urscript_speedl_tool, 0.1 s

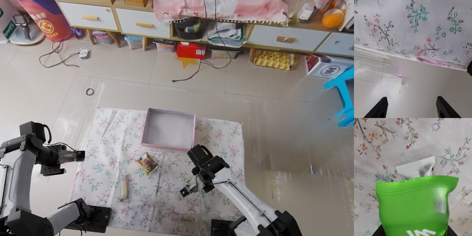R 126 857 103, 1 100 0, -55 1 83, 55. L -445 796 154, -1 100 0, 15 0 -99, 62. Camera 920, 1 91 41, 100 -2 0

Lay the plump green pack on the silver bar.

speedl(in_tool([-0.003, 0.010, 0.020, -0.01, 0.00, -0.32]), a=5) # right
rq_move(115) # right
speedl(in_tool([0.000, 0.000, 0.000, 0.00, 0.00, 0.00]), a=5) # left
rq_move(85) # left
